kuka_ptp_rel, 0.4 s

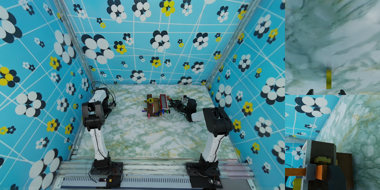R joints 6 115 49 47 -39 62, 469 -160 88, 69 68 -24, 2 -35 -94, 28. L joints 7 124 98 -78 -12 42, 352 388 52, -26 18 -95, -59 -81 1, 30. Camera -118 69 883, 64 1 -77, 1 -100 -1

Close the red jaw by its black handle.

R: PTP_REL {A1 0.00, A2 0.00, A3 0.08, A4 0.08, A5 0.00, A6 0.02}
R: GRIP(28.6)
L: PTP_REL {A1 -0.04, A2 0.05, A3 0.08, A4 -0.04, A5 -0.20, A6 0.26}
L: GRIP(28.8)
